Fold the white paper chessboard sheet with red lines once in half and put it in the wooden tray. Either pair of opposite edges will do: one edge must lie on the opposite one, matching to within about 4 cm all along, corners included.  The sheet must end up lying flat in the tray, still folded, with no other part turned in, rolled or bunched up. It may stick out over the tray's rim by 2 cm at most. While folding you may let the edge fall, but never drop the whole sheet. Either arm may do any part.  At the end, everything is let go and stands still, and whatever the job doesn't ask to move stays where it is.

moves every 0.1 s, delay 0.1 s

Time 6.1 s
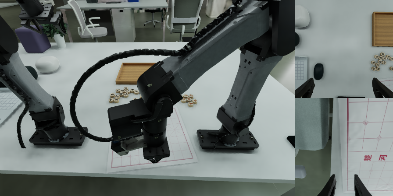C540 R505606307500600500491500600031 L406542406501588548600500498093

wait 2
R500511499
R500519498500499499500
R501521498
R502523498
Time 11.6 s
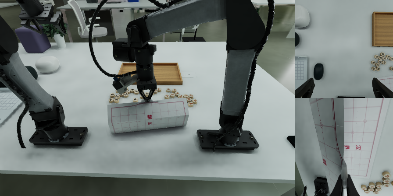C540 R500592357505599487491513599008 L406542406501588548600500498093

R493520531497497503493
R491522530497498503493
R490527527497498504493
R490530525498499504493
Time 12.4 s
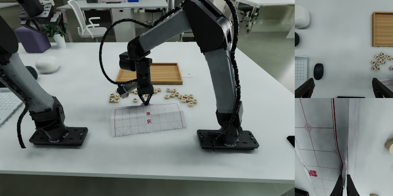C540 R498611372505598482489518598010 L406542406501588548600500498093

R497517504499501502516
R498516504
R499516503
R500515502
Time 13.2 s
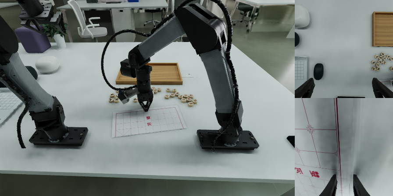C540 R497618372505598482488518598028 L406542406501588548600500498093

R501509501
R501509501
R501509501
R502509501
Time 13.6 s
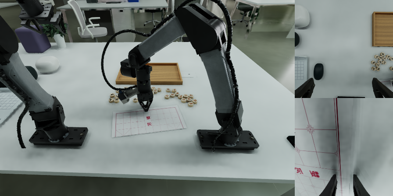C540 R497618372504598482488518598028 L406542406501588548600500498093

R501509501499501500472
R501509501499501500472
R502509501499501500488
R503508499499501499492
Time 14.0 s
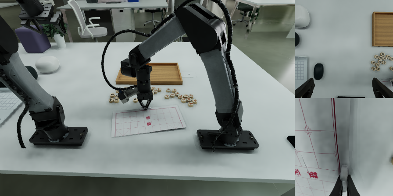C540 R497619373503598483488518598009 L406542406501588548600500498093

R504508498498501499492
R504508498498501499492
R504500498
R504493498
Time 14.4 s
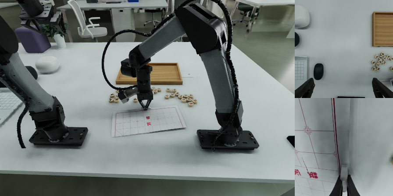C540 R497619373503598482488518598009 L406542406501588548600500498093

R504479498
R502466499
R502454499
R501445500
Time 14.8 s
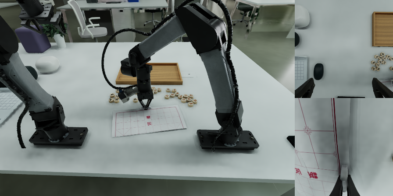C540 R497616373504598481489520597009 L406542406501588548600500498093

R502452500
R504462498
R505473497
R504478498
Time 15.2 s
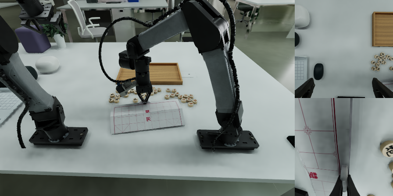C540 R497609373504598481489520597009 L406542406501588548600500498093

R502478500
R501478500
R500480501
R499486501
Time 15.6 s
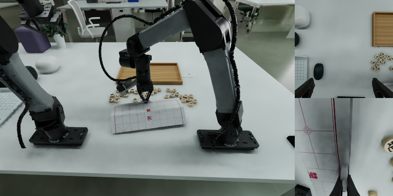C540 R497606372505598480489520597009 L406542406501588548600500498093

R500494501
hold
hold
R499502500
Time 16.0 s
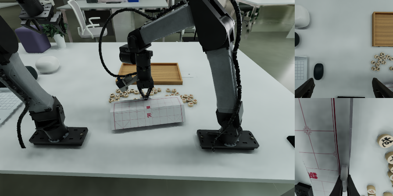C540 R497603373503598481489519598009 L406542406501588548600500498093

R499502500
R499502500
R499502500
R499502500
R499502500
R499502500
R499502500
R499485507504500500492
R500468513508501500492
R501450525513502500492
R507439532515503499492
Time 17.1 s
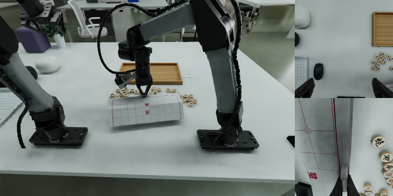C540 R495599375501599484488516598009 L406542406501588548600500498093

R512443538515504499492
R517451540514505497492
R519467539513504496492
R517477539511502495492
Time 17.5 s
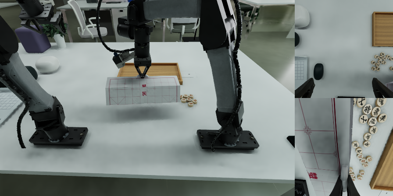C540 R495581388496600500494500600009 L406542406501588548600500498093

R514489540510501494492
R511496543510501494492
R510500545510501494492
R509501546510501495492
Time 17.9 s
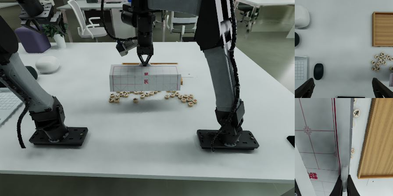C540 R497575402497599511497489599009 L406542406501588548600500498093

R508500547511501496492
R508501547511501496492
R507503548511501496492
R505505550511502496492
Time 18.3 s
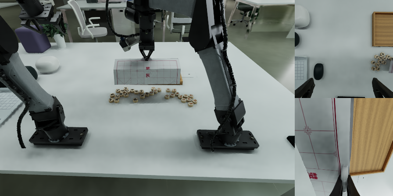C540 R499575413498598518500482598009 L406542406501588548600500498093

R505509551512502496492
R505511550512502497492
R505514549513502497492
R503515551514502498492
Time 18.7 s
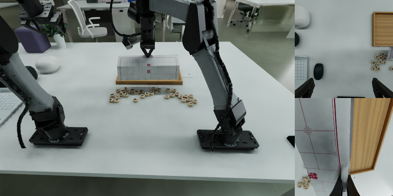C540 R501577426500596526502474596009 L406542406501588548600500498093

R501518551514501498492
R500521551514501498492
R500524550515501498492
R500526549515500498492
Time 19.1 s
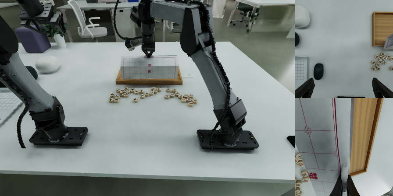C540 R502583439501594535503465594009 L406542406501588548600500498093

R500529546513500498492
R500533546512500498492
R501536544509500498492
R502537541506501498492
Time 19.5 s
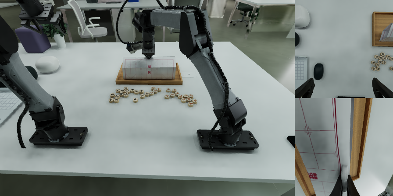C540 R502591450501590544503456590009 L406542406501588548600500498093

R501528530505501498492
R501532522502500497493
R500529517501500497493
R499523520503500499493
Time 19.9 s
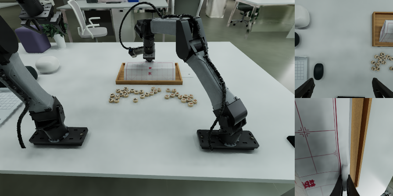C540 R502601458503589545503455589008 L406542406501588548600500498093

R500517519504500499493
R502515516503500499493
R501512515504500500493
R499512515504500500493
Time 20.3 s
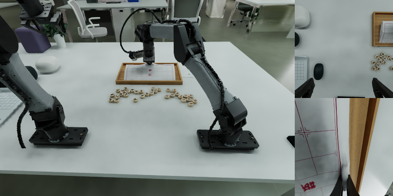C540 R503606461503589546503454589008 L406542406501588548600500498093

R500513513503500500493
R500516512
R500516512
R500513512503501499493
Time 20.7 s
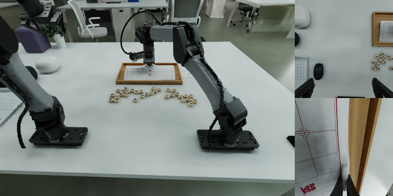C540 R503609462503589545503455589008 L406542406501588548600500498093

R500510512503501499493
R500506511504500500493
R500505509503500500493
R502505507
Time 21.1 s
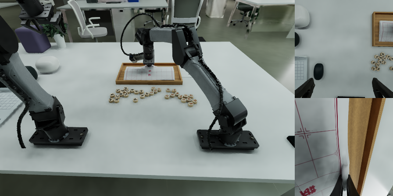C540 R502610464503589546503454589008 L406542406501588548600500498093

R502505506
R502505506
R502505505
R502506503
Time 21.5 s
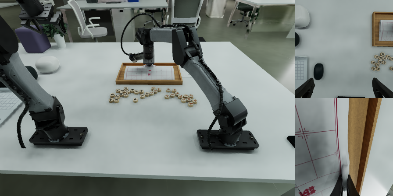C540 R502610465502588547503453588008 L406542406501588548600500498093

R501506501
R502506500
R502505499
R501502499
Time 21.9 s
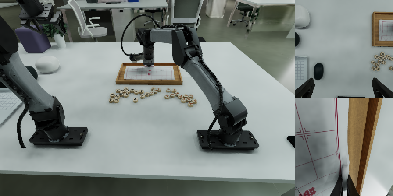C540 R502611465502588548503452588008 L406542406501588548600500498093

hold
R500498500
R500498500
hold
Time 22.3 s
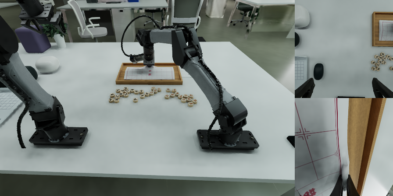C540 R503612465503588548503452588008 L406542406501588548600500498093

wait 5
R500497500500500500516
R499496500500500500516
R500489498500500500513
R501483497
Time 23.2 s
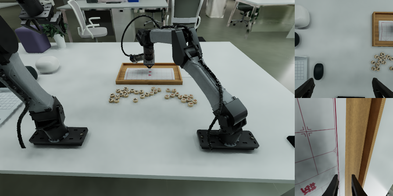C540 R503611465503588548503452588023 L406542406501588548600500498093

R504470490
R507455485
R511438478
R514425471503500502500
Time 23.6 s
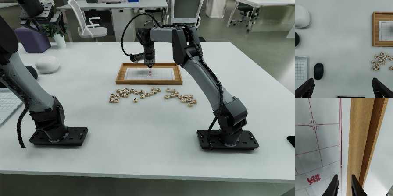C540 R505607462505589545502455589023 L406542406501588548600500498093

R515428470504500502500
R514439471504500502500
R509463480
R504481487
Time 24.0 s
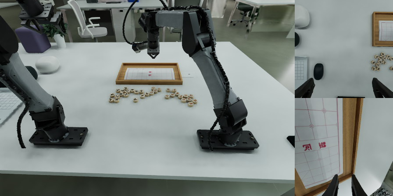C540 R509590455503588548503452588023 L406542406501588548600500498093

R501491493
R500493494
R500492494
R499491495
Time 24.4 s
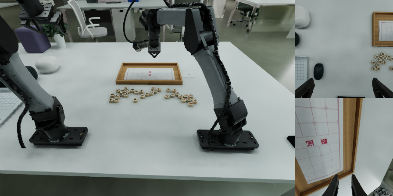C540 R510588454504588547502452588023 L406542406501588548600500498093

R499491495
R499489497
R499490498
R499493499
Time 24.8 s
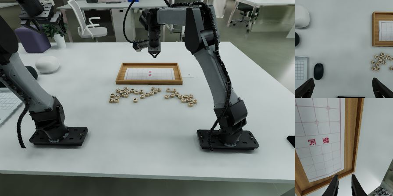C540 R510587453504588547502453588023 L406542406501588548600500498093

hold
R499502500
R500503500
R500503500
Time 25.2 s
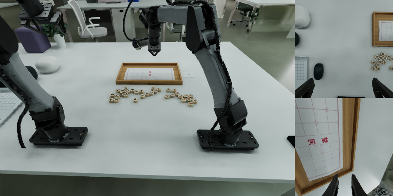C540 R510585453503587548503452587023 L406542406501588548600500498093

R500503500
R500503500
R500503501
hold
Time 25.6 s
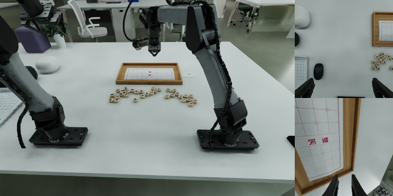C540 R510586452503588548503452588023 L406542406501588548600500498093

hold
hold
hold
hold
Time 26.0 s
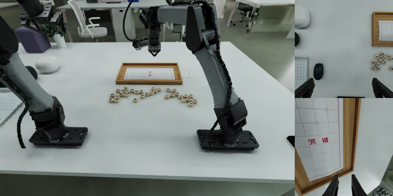C540 R510586452503588548503452588023 L406542406501588548600500498093

hold
hold
hold
